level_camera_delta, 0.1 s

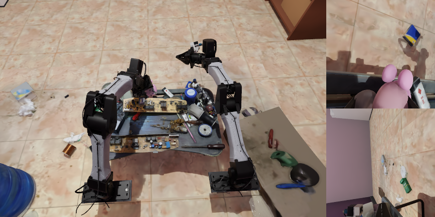R 69 778 792, -89 26 38, 26 96 -3, 0. L -105 833 625, 27 85 45, 89 -40 22, 52. Camera 888, -2 86 50, 100 2 0

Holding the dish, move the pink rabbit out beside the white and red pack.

R499498500 L504512504499502499496
